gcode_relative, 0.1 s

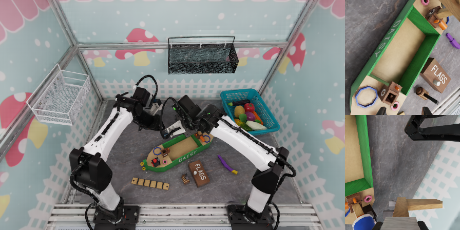R 321 8 279, 55 23 -80, 67 45 59, 30. L 327 108 235, 13 -54 -83, -40 -80 45, 31. Camera -118 47 886, 63 0 -78, 0 -100 0

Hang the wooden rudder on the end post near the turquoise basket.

T1 G91 G1 X11.4 Y-5.0 Z-1.9 A0.9 B0.5 C-2.2 S0.0
T2 G91 G1 X-1.8 Y3.3 Z-1.3 A0.2 B-1.5 C-1.9 S30.3
